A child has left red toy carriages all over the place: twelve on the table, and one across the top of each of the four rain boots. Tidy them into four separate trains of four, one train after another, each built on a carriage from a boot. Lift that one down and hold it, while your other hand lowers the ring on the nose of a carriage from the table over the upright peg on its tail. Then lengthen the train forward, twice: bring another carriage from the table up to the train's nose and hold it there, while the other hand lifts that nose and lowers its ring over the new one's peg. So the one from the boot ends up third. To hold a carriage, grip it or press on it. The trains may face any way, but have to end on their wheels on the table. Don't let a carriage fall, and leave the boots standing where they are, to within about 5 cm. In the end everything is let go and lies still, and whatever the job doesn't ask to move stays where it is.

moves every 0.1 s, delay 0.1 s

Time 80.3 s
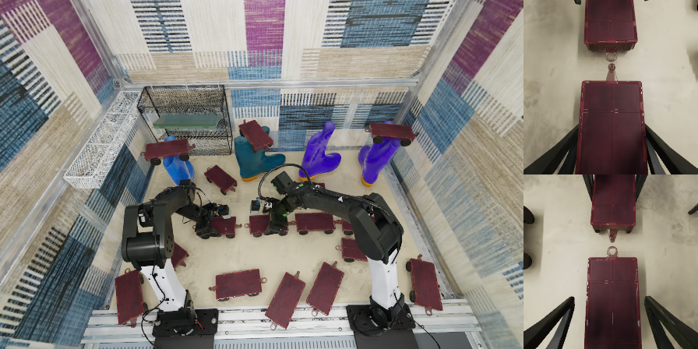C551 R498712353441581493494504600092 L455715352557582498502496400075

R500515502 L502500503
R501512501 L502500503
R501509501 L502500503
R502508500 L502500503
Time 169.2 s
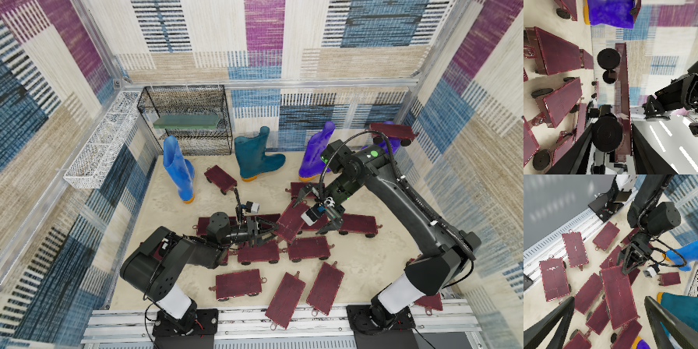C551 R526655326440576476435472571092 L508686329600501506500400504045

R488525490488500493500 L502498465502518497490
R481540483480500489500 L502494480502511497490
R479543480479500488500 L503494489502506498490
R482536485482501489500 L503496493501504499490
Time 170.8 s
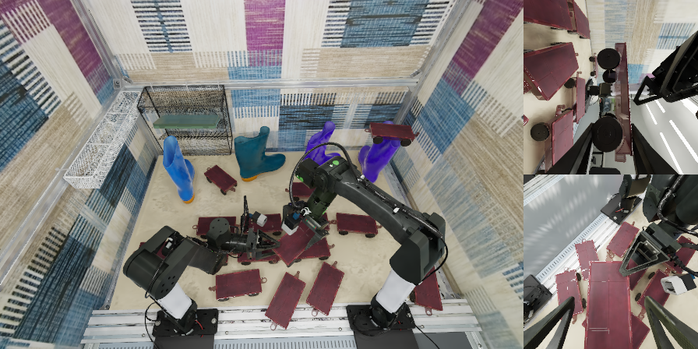C551 R519671319452576456434501575092 L509686317599499486499400503045

L500499502
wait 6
R502501500499500499500
R503504501
R504511501497501498500
R504518501497501498500
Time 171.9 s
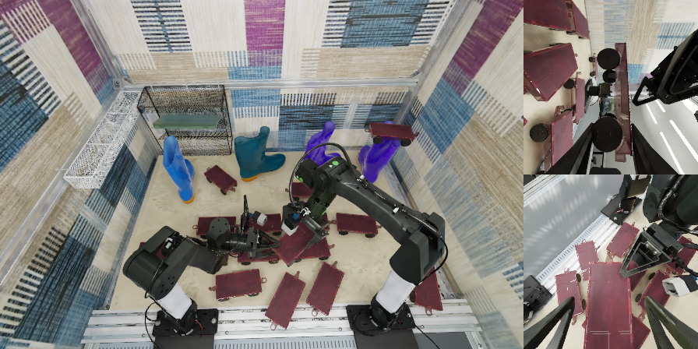C551 R519671319452575455434502575092 L509686317599499486499400503045

R503522502
R501522503
R500519505
R499517506
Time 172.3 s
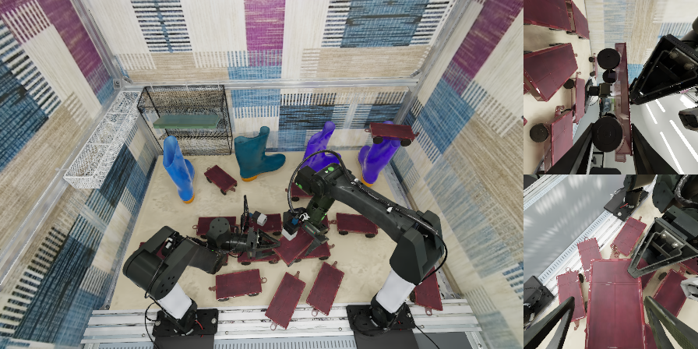C551 R520678318454575452434507574092 L509686317599499486499400503045

R499510506
R499506506
R499501505
R500500504
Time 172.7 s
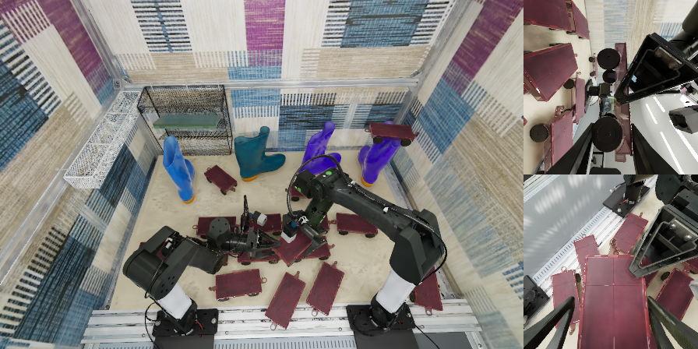C551 R519683318454575452434506575092 L509686317599499486499400503045

R501500503
R502499503
R502499502500500500475
R501499502500500500475
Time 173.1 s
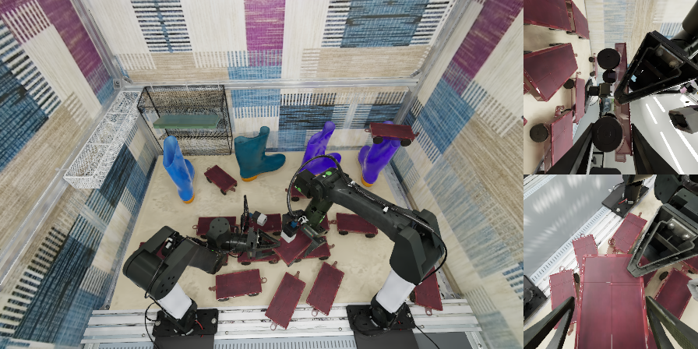C551 R519683318453575453434506575086 L509686317599499486499400503045

R501499501500500500486
R502499500500500500493
R501499500500500500493
R501499500500500500493
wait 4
L500501499500500500523
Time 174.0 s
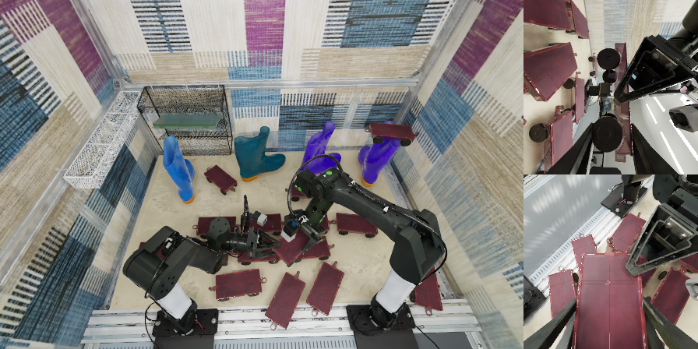C551 R519683319453575453434505575074 L509686317599498485499400503045

L500501499500500500523
L500501499499500500517
L500502500
R498500499 L500503500
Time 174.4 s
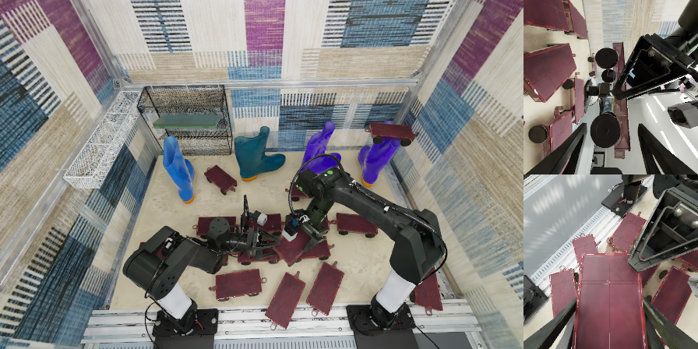C551 R520683319453575453434506575075 L509685317599498485498400502066

R498500500 L500503500
L500503499
L500503499
L495501500499500500500
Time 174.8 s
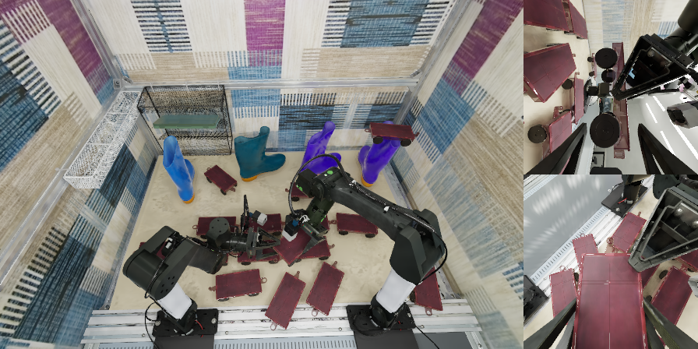C551 R520683319453575453434506575075 L509685317599498486498400502066

L490499501500500500500
L477499501
L465499502501500500500
L461497501503500501500
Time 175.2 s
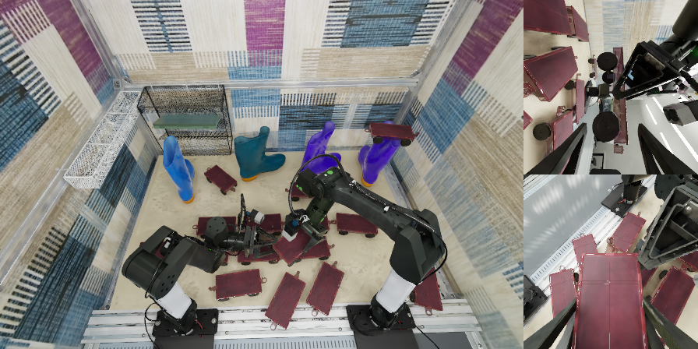C551 R520683319453575453434505575075 L505685320599498488498400503066

L465493500506501501500
L475497504506499504520
L482506510504497507520
R499500502 L485514525503491512511
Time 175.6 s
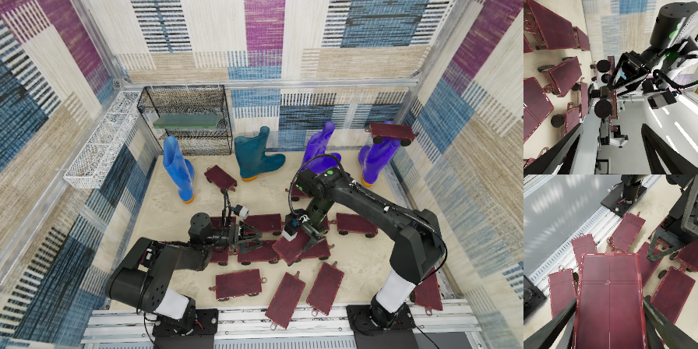C551 R520683319452575454434505575075 L495683323600499493499400496081

R498500504500501500490 L484519538503486515500
R491504520500506500490 L477522552504479521500
R483509535500511500490 L471525560505474526500
R473516556500518500490 L464524567505470531500
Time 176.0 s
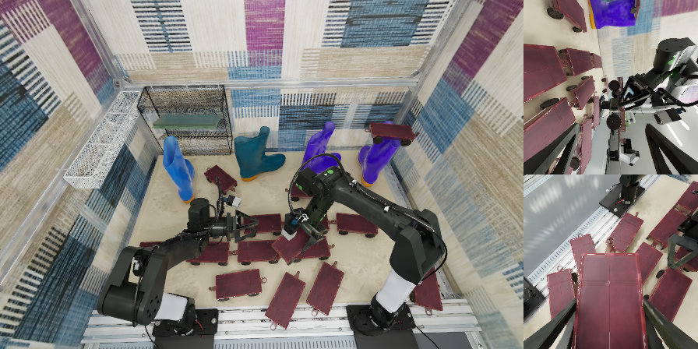C551 R519682321451575455435503576075 L489684337599512509513401491086

R468524570499523500490 L460525570504469534500
R464526578499526500490 L455527571500468535500
R463525581500527500490 L451528571497467535500
R462524582501528500490 L446527569494467535500
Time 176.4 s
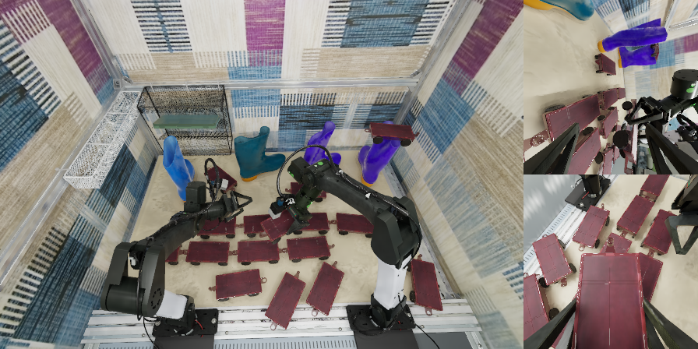C551 R510688341443575466452503588074 L479687360584537540544410493086

R463524583501528500490 L442524568492467535500
R466524580501528500490 L438522566490467534500
R469524576501527500490 L435522563487467534500
R479523559500522499490 L436523554485469531500
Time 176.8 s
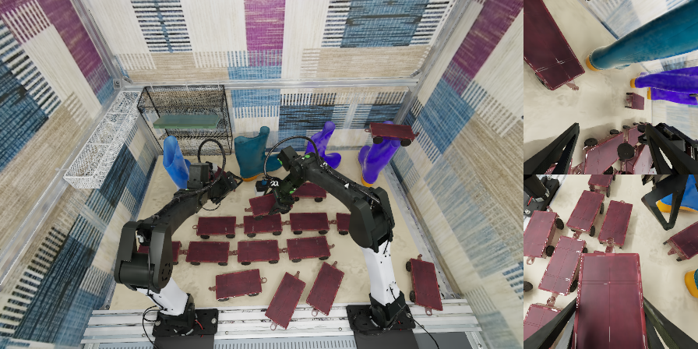C551 R498693363436575482475502597074 L466690384552561560568428514086

R485521544500516499490 L438523547483470529500
R493530528500511499490 L447525535481473525500
R497539519501507500490 L455525528481474522500
R499550514501505500490 L464525520481477518500
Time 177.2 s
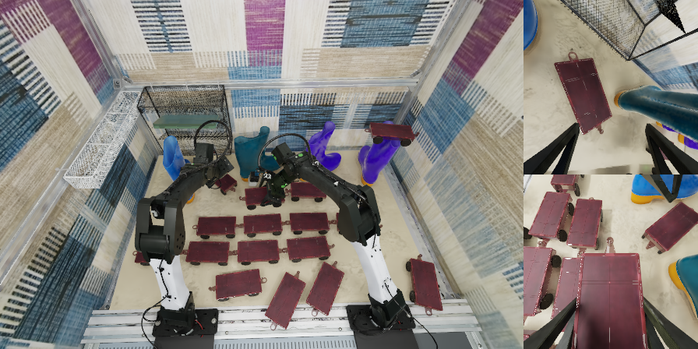C551 R494698374435575491489502599074 L453694404519576563576449539086

R500558512501503499490 L471524514481479516500
R499548514502503500490 L476522509482482514500
R498541514503502500490 L480520505483484512500
R499529512503502500490 L485519498484487510500
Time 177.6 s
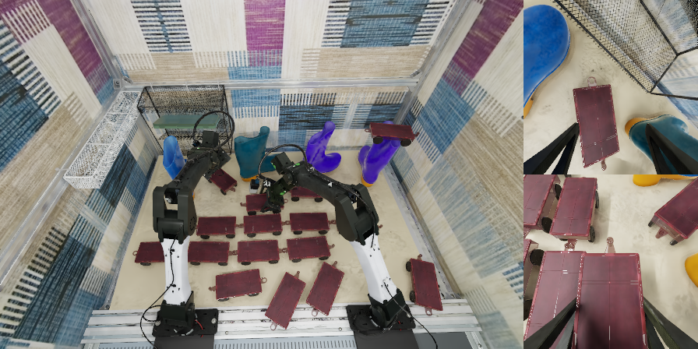C551 R494711374435575491491504599074 L445698415497583555572464559086

R500522511502502500490 L487518494485489509500
R501518509 L490516488486492507500
R501518508 L492514486488495506500
R502519507 L495512484490497505500
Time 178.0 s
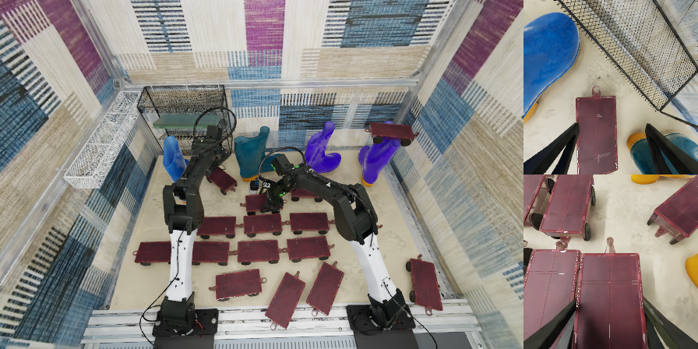C551 R493712375434575493491502600074 L442700419487587548568472568086

R502519507 L496509486492498504500
R503517505 L497508488494498504500
R503511503 L498507490495499503500
R501503502 L498507491495499503500
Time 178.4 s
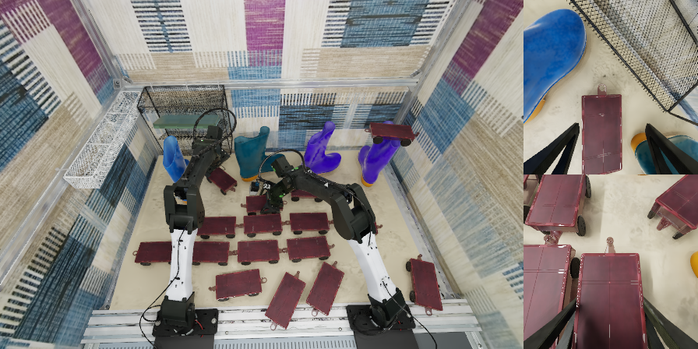C551 R494717377435575493492502600074 L442701417485588545567476570086

L499507492495499503500
L499506494496500502500
L500504497
hold
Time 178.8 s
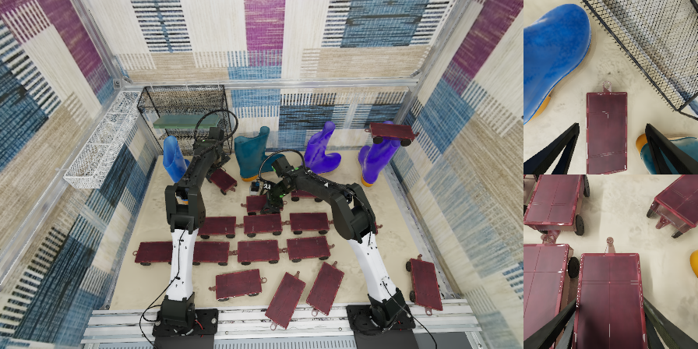C551 R494717377434575493493502600074 L441703415483589541568480571086

hold
L500498501
L500498501
L500498501
L500498501
L500498501
L500498501
L500498501
L500498501
L500498501
L500498501
L500498501
L500498501
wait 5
L500502501
L500506501
L500511501
